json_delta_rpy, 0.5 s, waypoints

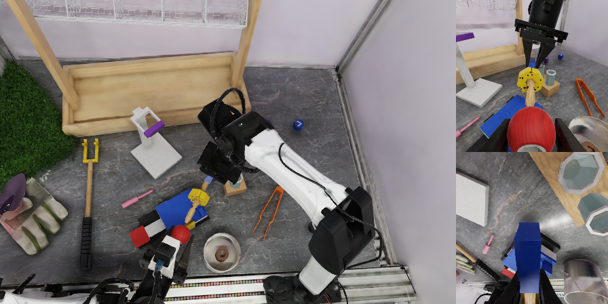R 282 -62 135, -2 26 -96, -46 -86 -22, 18. L 129 15 152, 88 -44 -15, -45 -89 0, 43. Camera 5 -6 865, 42 -13 -90, -6 -99 11

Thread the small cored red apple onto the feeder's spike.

{"right": {"position": {"x": -0.1, "y": 0.0, "z": 0.0}, "rotation": {"roll": 0.0, "pitch": 0.1, "yaw": 0.0}, "grip": 0.00}, "left": {"position": {"x": 4.1, "y": -2.0, "z": -1.0}, "rotation": {"roll": -1.3, "pitch": -0.9, "yaw": 0.0}, "grip": 0.41}}
